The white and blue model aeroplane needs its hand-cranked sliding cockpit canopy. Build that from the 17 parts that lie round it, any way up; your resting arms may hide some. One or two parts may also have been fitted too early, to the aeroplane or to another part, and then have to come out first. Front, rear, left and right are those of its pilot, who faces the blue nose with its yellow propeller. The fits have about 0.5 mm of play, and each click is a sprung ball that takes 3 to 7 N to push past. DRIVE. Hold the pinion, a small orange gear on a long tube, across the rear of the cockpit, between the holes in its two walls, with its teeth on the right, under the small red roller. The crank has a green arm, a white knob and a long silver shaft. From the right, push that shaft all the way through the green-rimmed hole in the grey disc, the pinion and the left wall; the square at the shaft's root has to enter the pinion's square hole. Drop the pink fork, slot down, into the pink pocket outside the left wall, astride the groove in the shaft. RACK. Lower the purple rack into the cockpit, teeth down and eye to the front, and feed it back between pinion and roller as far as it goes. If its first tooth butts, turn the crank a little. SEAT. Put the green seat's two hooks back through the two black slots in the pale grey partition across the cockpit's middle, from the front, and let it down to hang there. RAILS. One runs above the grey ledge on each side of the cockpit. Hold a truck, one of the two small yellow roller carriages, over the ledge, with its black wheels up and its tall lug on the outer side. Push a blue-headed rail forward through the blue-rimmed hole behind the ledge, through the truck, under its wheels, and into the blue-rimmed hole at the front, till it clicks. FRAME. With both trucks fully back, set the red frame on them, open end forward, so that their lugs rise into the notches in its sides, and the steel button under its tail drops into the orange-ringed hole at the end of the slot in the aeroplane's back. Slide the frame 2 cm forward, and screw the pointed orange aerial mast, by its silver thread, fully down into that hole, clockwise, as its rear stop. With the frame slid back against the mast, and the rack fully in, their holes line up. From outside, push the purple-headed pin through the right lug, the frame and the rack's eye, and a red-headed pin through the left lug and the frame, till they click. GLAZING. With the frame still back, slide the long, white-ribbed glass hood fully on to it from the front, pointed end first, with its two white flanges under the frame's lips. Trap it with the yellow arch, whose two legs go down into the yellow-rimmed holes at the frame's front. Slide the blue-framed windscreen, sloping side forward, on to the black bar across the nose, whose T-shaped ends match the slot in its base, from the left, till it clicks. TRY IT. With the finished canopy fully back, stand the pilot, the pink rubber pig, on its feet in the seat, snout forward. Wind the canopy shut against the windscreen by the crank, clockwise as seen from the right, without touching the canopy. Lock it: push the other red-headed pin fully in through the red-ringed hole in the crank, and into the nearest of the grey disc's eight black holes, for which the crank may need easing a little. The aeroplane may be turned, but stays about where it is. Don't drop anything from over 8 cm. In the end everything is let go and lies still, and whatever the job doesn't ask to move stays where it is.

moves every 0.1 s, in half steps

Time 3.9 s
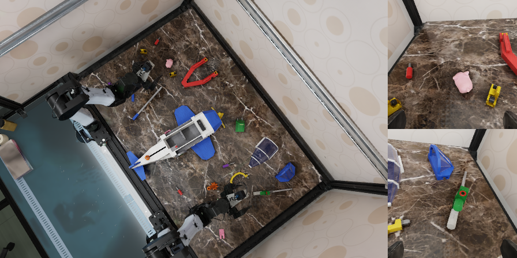C581 R564812223587543524536478410092 L460812371558542570572515432092

R502492514499496504500 L514492498495504504500
R503484530499494509500 L528486495491506506500
R500458554499486519500 L551458487482512512500
R496428578501480526500 L568428477477518515500
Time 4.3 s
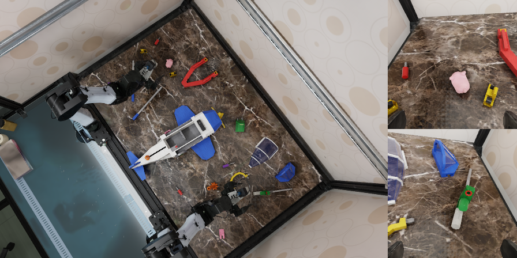C581 R565810227583549526540478411092 L464810372557548567569516430092

R472402583500476534500 L559402452469522519500
R446400575496476544500 L538400429463524528500
R412414548488476551500 L496418409457522536500
R391426525486478554500 L469430399456522540500
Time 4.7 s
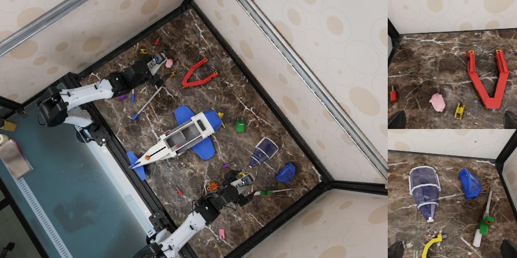C581 R561789241572558537554485417092 L474788365562557554560511420092

R374436498483482554500 L439440392455518542500
R368436482483484552500 L423438391459516540500
R362434465483486547500 L409438390462514536500
R359434453484486543500 L398438392466514534500
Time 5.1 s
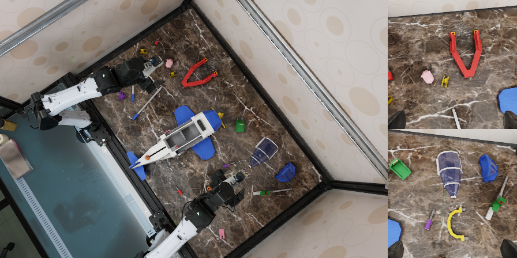C581 R545775241556573539564493423092 L467774351557573539551506414092

R369442446485488538500 L396448401471512531500
R380452444486490534500 L399456411473510527500
R406468450487494528500 L415472429478506524500
R423480460491496523500 L432480444482504519500
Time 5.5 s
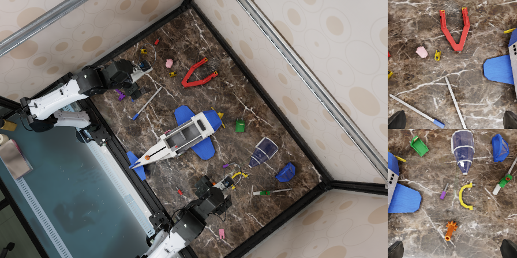C581 R530767235543582538568498427092 L456766340550582528547502412092

R448490470494498515500 L454490462486502512500
R467490481496498509500 L470494473491502509500
R478488489 L480492483495500504500
R486484495 L487486488
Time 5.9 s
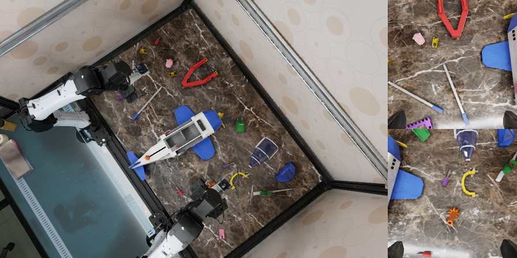C581 R526767232539585535569499427092 L452767338545586525546501411092

R490484497 L493484490
R491484499 L494482491
R492484501 L494482491
R493482500 L493482493
R493482500 L493484493
R493484500 L493484493
R493482500 L495484494
R493482500 L495484494
R493482500 L495484494
R493482500 L495484494
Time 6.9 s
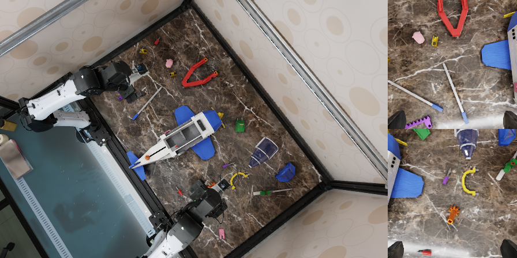C581 R525768232538586534569499427092 L452767337545586524546501411092

R494482501 L495484494
R494484501 L495484494
R494490501 L495488494
R494494498 L496494495
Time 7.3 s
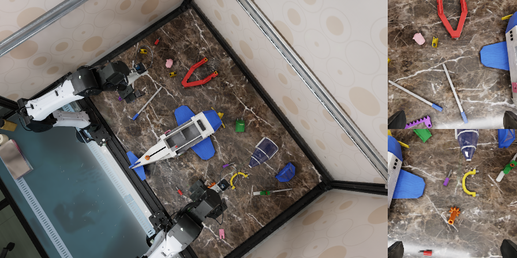C581 R525766232538585535569499427092 L451765337546585525547500412092

R496494499 L498498496
R496494499
R496494499
R496494499
R496494499
R496494499
R497494498
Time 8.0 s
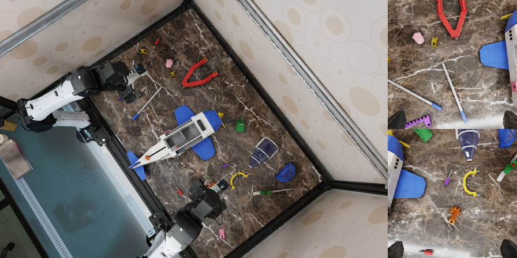C581 R525766232538585536569499428092 L451765336546585524547500411092

R498496499
hold
hold
hold
R504514501497504508492
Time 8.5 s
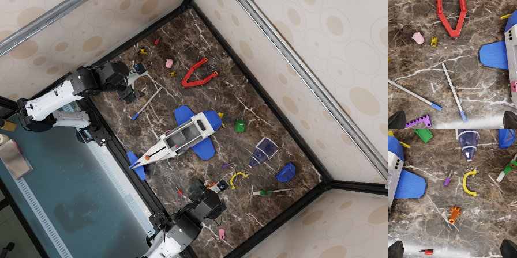C581 R524766232538585536569500428091 L451765336546585524546500411092

R509528501494508515492
R516562504484516533487
R524592505476522547491
R529618501469530561482
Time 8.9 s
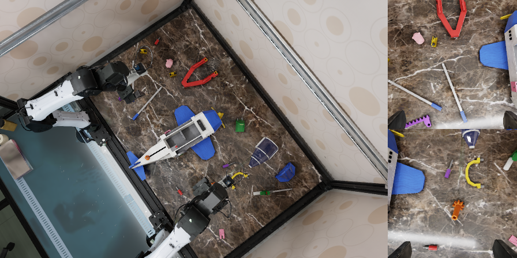C581 R527774234527592527564504423074 L451765336546585524546500411092

R527630497465534569487
R524630497463536572480
R520630497464538575487
R516630494464538575480
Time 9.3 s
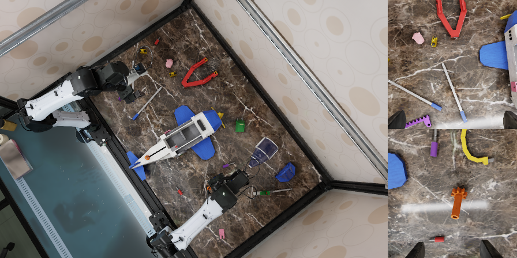C581 R534795236496600507547508412050 L451765336546585524546500411092

R513628492462538576487
R492610484459530571493
R472590477457522567500
R457556474468514548500
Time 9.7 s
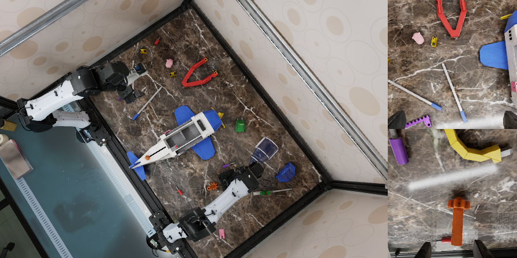C581 R537814237466594492532504405040 L451765336546585524546500411092

R457530471478508534500
R461514472485506521500
R464512474487504518500
R467512474487502518500
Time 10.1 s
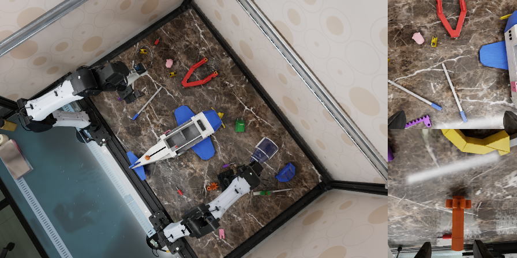C581 R535816236460591490529502404040 L451765336546585524546500411092

R473508476490502515500
R475508477491502516500
R475506477491502516500
R476506478492502514500
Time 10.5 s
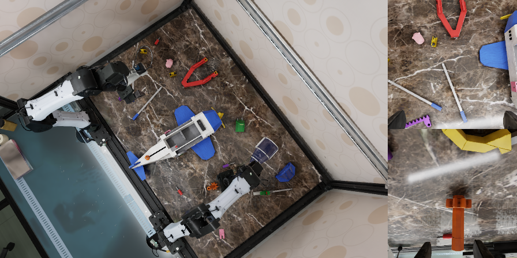C581 R534816236460591490529502404040 L451765336546585524546500411092

R476506478491500513500
R476506478491500513500
R477506476491500513500
R477506476491500513500
R477506476491500513500
R477506476491500513500
R477506476491500513500
R480504480491500513500
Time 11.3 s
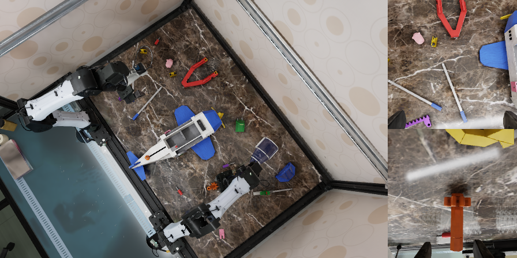C581 R533817235458590488529501404040 L451765336546585524546500411092

R485502487493500510500
R490502490495500507500
R493504493497500505500
R493504493497500505500
R495504494497500505500
R495504494
R495504494
R495504494
R495504494
R495504494
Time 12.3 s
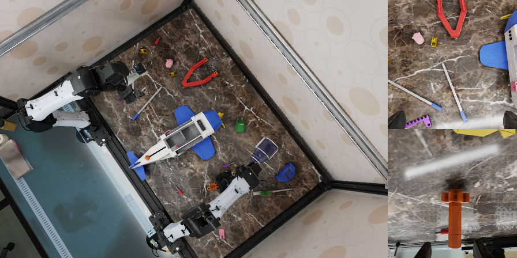C581 R532816234456589487529500404040 L451765336546585524546500411092

R495504494
R496504495
R498504496
R500504497
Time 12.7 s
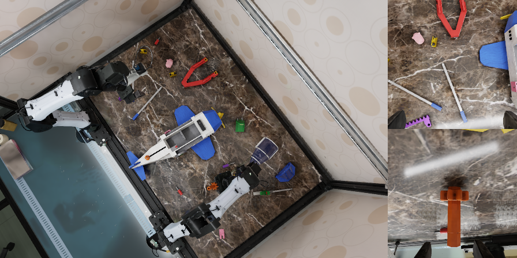C581 R531816234455588487529500404040 L451765336546585524546500411092

R500504497
R500504497
R493514495499500504500
R489522492498500506500
R483532490497500508500
R486536492
